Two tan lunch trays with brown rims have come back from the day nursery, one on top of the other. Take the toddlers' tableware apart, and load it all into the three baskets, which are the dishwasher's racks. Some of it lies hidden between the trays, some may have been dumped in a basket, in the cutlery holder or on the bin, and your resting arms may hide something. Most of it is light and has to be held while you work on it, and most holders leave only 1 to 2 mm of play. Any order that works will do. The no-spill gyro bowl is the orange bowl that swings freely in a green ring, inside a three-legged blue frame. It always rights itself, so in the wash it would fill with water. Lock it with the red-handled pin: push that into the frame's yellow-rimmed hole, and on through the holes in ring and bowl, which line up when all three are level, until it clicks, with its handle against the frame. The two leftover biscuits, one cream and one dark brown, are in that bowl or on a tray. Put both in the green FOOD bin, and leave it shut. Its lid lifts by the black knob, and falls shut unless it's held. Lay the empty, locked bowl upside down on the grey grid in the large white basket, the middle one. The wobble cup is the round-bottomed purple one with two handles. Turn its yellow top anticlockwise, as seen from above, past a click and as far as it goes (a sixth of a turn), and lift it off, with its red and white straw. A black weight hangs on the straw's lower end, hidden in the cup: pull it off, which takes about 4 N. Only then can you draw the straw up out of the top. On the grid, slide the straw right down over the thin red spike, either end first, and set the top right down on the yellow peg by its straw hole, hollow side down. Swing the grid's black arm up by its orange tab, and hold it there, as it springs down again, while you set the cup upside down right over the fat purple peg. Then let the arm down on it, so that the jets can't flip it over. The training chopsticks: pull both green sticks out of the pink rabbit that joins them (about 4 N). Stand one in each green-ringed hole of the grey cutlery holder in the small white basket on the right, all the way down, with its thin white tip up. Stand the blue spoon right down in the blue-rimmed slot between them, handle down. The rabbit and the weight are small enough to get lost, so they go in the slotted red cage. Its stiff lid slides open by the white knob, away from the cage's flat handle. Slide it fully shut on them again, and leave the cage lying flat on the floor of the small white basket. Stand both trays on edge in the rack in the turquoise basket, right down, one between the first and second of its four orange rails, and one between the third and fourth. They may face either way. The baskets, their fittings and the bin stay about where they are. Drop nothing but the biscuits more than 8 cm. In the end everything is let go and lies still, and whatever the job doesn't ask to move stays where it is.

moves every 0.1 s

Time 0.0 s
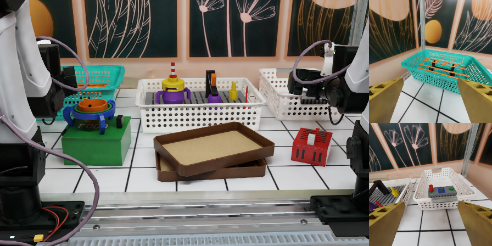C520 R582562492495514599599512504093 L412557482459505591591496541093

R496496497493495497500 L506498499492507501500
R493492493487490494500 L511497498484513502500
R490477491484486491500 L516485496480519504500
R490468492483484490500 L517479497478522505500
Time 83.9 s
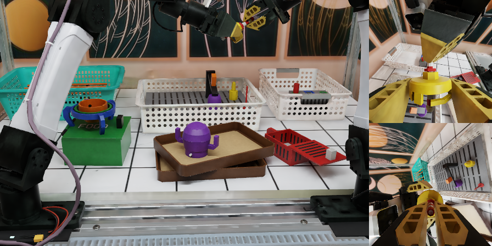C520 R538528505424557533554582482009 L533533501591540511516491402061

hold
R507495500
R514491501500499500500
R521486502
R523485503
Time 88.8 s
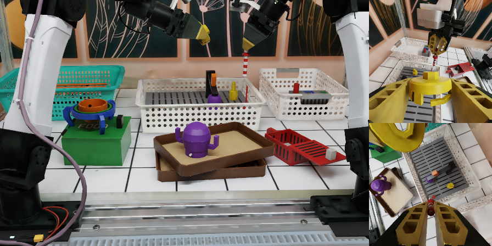C520 R538545500450586511532507594009 L512534500591541511516490402061

R505510503506497495500 L501495501
R504497504507498497500 L501496502
R504497501505499497500 L501497502
R504498499504500497500
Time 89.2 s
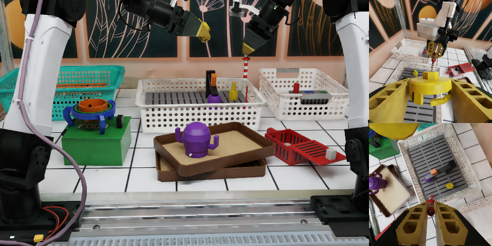C520 R539546501450586512530504595009 L513533501591540511516491402061

R504498498503500497500
R504497498503500497500 L500502501
R502495498503500498500 L500502500
R501496498 L500502501
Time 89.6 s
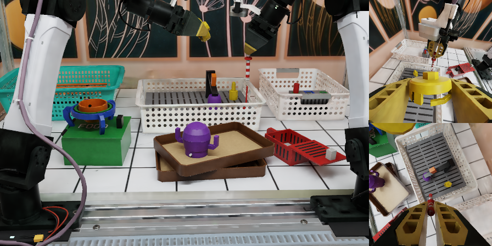C520 R540546501453587515530500595009 L513533501591540511516492402061

L500502501
L500502501
R499503500 L500502501
R499502500 L500502501
L500502501
L500502501
L500502501
L500502501
L500502501
L500502501
L500502500
L500502501
L500502501
L500502501
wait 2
R500504501498500500500 L500502501
R501507501
R501510501497501500500
R502513501496501500500
R502513501496501500500
R502514502496501499500
R502514502495501499500
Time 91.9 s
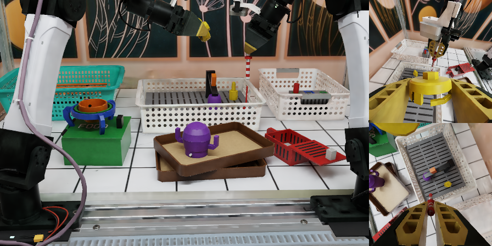C520 R540546501453587515530499595009 L513533501591540511516492402061

R502517502495501499500
R502518502494501499500
R502516502495501499500
R502517502495501499500
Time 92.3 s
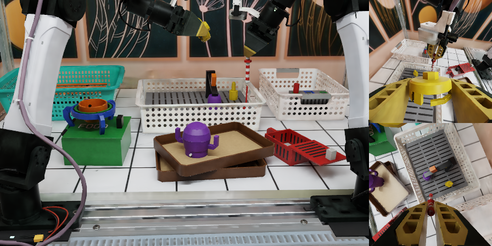C520 R540548501453587513530501595009 L513533501591540512516492402061

R502517502495501499500
R502516502495501499500
R502518501496501500500
R502519500498501500500
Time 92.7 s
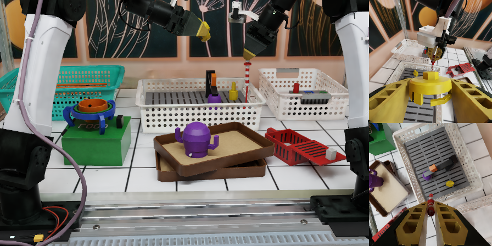C520 R540551501454588512530503595009 L513533501591540512516492402061

R502519500
R502515500501501501500
R502509500
R503507499504501501500
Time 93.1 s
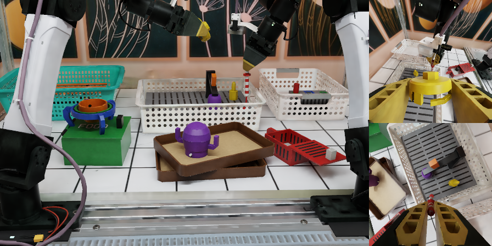C520 R540557501454588510530504595009 L513533501591540512516492402061

R503503499504501501500
R503504499504501502500
R503504499504501502500
R502502499504501501500
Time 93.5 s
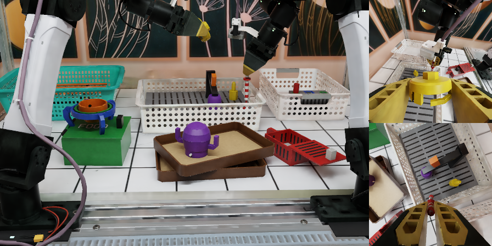C520 R540560500454588513530502595009 L513533501591540512516492402061

R502502500503500501500
R502501500
R502503500
R502505500
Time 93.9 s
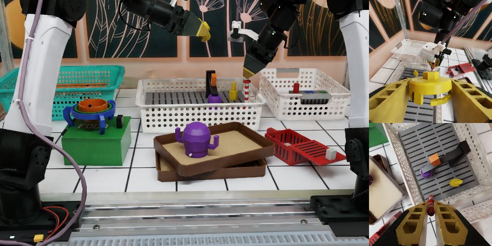C520 R540562500453587513530501595009 L513533501591540512516492402061

R502507500
R502508501
R502508501
R502509501
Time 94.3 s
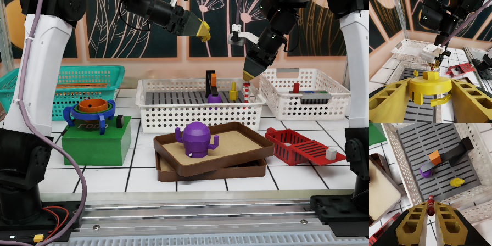C520 R540564500453587514530501595009 L513533501591540512516492402061

R502511501
R502509501
R502507501
R500500500500500500500
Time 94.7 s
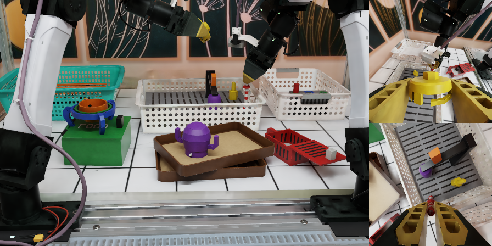C520 R540565500453587514530500595009 L513533501591540512516492402061

hold
hold
hold
R499500500500500500515
R498500499500500500515
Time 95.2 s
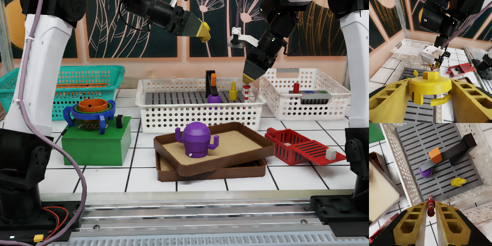C520 R540565500453587514530500595013 L513533501591540512516492402061

R499494499500500500510
R500487498
R501481498
R501475498
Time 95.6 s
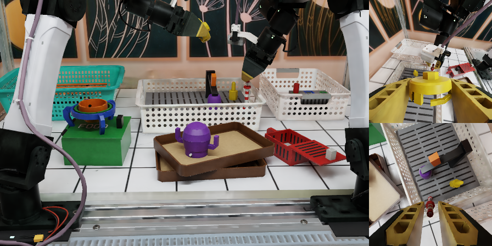C520 R539563501453587515530499596023 L513533501591540512516492402061

R501474497
R501475496
R499471495494510504500
R496468494489521508500
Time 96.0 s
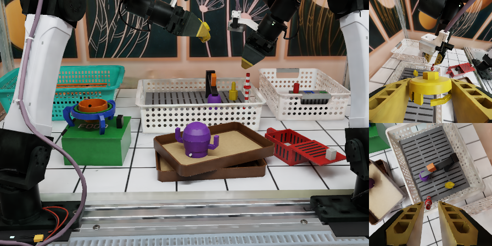C520 R539555502452586518533499594023 L513533501591540512516492402061

R493467495483533515517
R489464495480542521517
R487458495478546525522
R485454496478547528513
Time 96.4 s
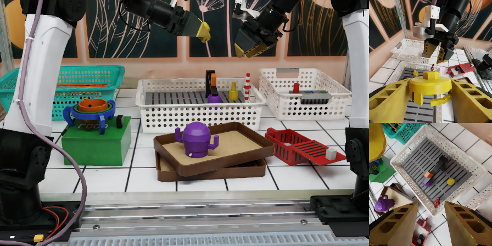C520 R537547502447582522565522573049 L513533501591540512516492402061

R484457497476546530519
R483462498474545532513
R479465499471543533522
R474464498470541534516
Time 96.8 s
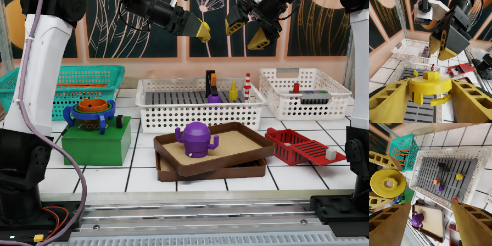C520 R533538501438573528578555530076 L513533501591540512516492402061

R463460495471536535510
R456457491471533535500
R456467495479524528500
R461479501486517521500
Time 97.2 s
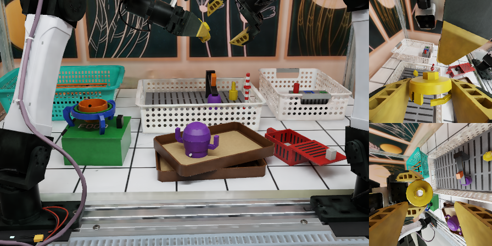C520 R520530498428563530563577491081 L513533501591540512516492402061

R470493508493510514500
R476501512497507509500
R480507515500504505500
R480514516501503503500
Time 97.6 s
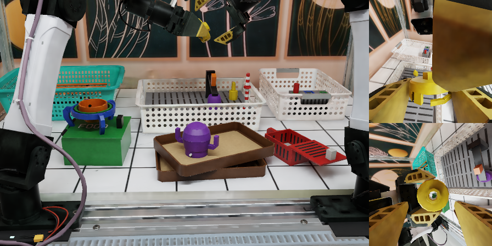C520 R513528498424558531556582484081 L513533501591540512516492402061

R486516515
R493513513
R498508512501503500500
R500506511502503500500
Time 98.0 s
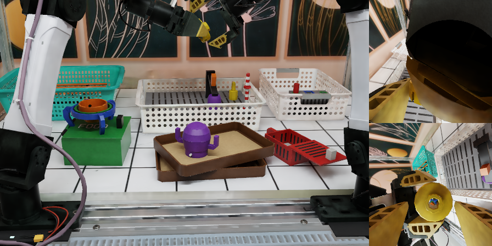C520 R509530500424557531555582483081 L513533501591540512516492402061

R500506510
R500507510
R500507509
R500507506
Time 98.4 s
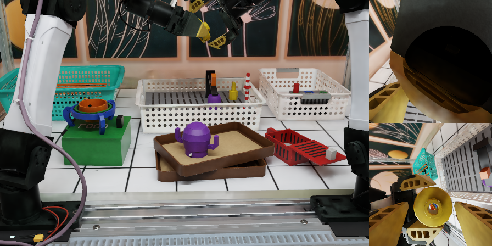C520 R509532502424557533554582483081 L513533501591540512516492402061

R500504503
hold
hold
hold
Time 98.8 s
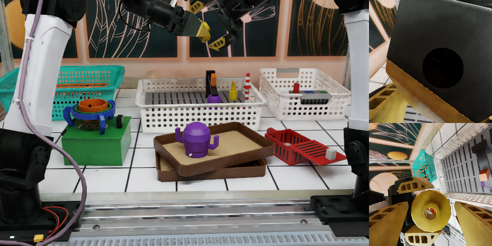C520 R509532502425557534555582483081 L513533501591540512516492402061

hold
hold
R501499499500499500467
R501499500499499500467
R500499499500499500483
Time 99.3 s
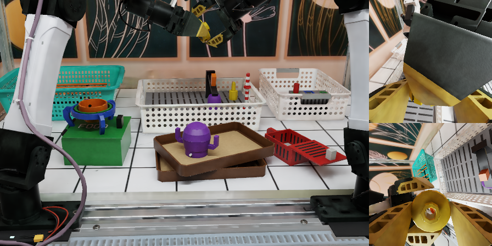C520 R509533502425557534555582483061 L513533501591540512516492402061

R499499499500499500488
R499499499500499500488
R500499499500499500488
hold
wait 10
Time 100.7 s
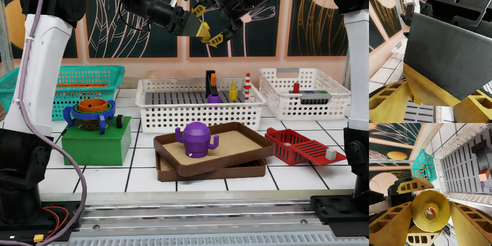C520 R509533502425557533555582483061 L513533501591540512516491402061

hold
hold
L499500500500500500517
L499500500500500500517
L492497498500500500513
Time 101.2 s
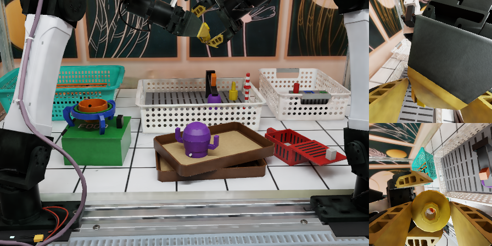C520 R509533501424557532555582484061 L513533501591540511516491402077

R500498502 L486495497
R501498503 L482493496
R500498503 L483493494
R501498503 L481491493
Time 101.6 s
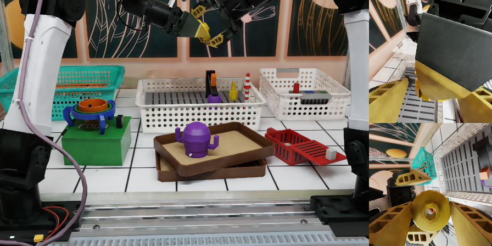C520 R509533501424557531555582484061 L511533502591540512516493402077

R500498503 L483489491
R501498503 L482487491
R500498503 L481485491
R501499503 L480483492
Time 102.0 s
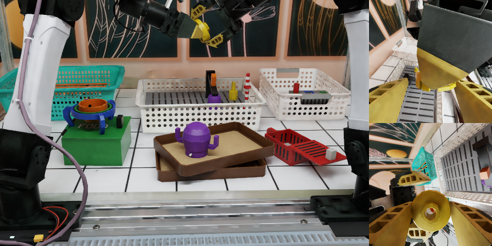C520 R509533501424557532555582483061 L509534501591541511516491402077

R500499503 L480481492
R500499502 L483480492
L486479492
L489478491
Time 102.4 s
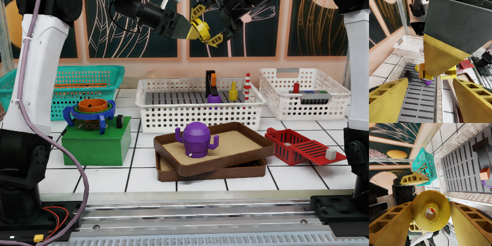C520 R509532502424557532555582483061 L506535502590542511516490402077

L492478490502501498500
L492477490502500498500
L492477490502501498500
L493479491502501498500
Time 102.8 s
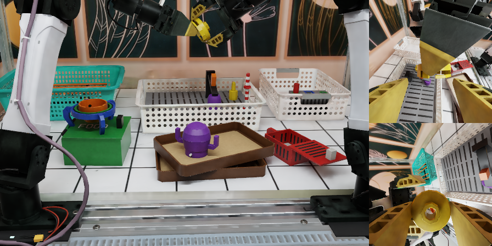C520 R509532502425557533555582483061 L505532500590541511516491402077

L495486494
L498494497
hold
hold
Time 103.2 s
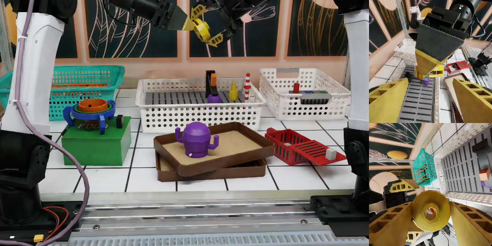C520 R509532502425557533555582483061 L504529499591540511515491402077

L501501502
L501501502
L501502502
L500503502
L500503502
L501503502
L500503502
L500503502
L500502502
L500503502
L501502501
L501502502
L500502502
L501502502
L500503501
L500503501
R514510505508489491490 L500503501
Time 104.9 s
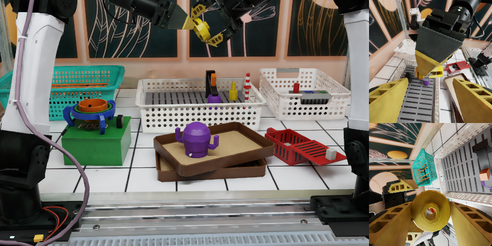C520 R509532502425557533555582483061 L504528499591540511515492402077

R528518510516478481490 L500503501
R536530515523467473490 L500503501
R539541513524461468490 L500503501
R533548507524455467490 L500503501
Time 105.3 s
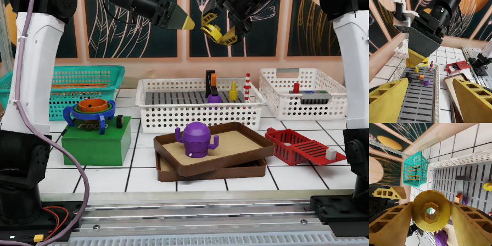C520 R517537512431566531572566521061 L504528499591540511515492402077

R528549502523451467490 L500503501
R529548501523449470490 L500502501
R531546502523447472490 L500502501
R533545502523446474490
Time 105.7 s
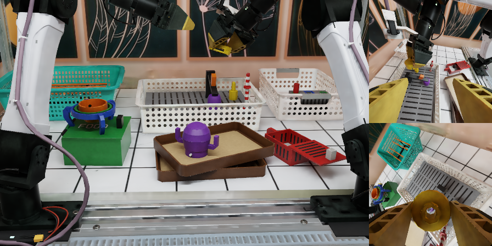C520 R524549520440577522565532569061 L504529499591540511515492402077

R532545501522445476490
R529546497519448479490
R527546495516451482490
R521544489508464487490
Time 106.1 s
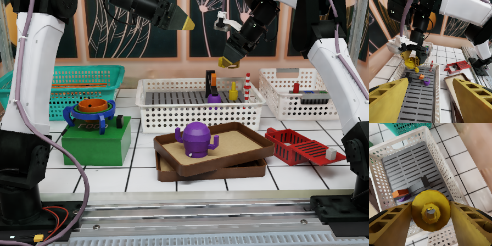C520 R531560526447583516529500596061 L504529499591540511515492402077

R515541486502476492490
R510529483497486495490
R506514487497492497490
R504495492500496500490
